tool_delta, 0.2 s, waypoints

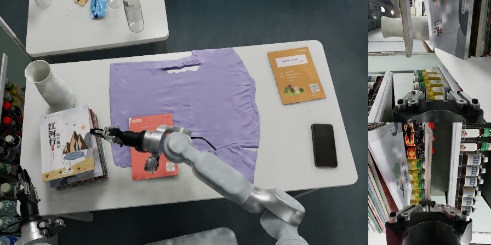R -302 977 327, -97 11 22, -10 -99 3, 4. L -517 1032 212, -39 20 90, 8 98 -18, 30. Camera 1133, 0 94 34, 100 0 0

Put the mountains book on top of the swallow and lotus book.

R497498499500499500496 L497492500502499500501
